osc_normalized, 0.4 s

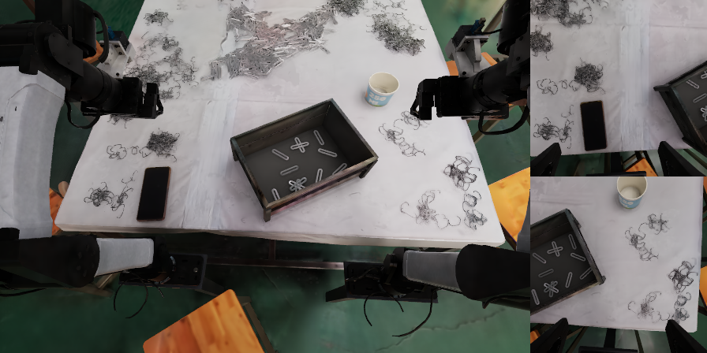R 282 -306 310, 44 2 -90, 4 -100 -1, 92. L 277 292 299, 43 -2 -90, -3 -100 0, 92. Camera -83 -5 728, 45 5 -89, 6 -100 -3

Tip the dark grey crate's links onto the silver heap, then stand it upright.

[0.372, 0.332, -0.350, 0.009, 0.229, 0.265, -0.52, -0.023, -0.551, -0.336, -0.080, 0.209, 0.250, -0.51]
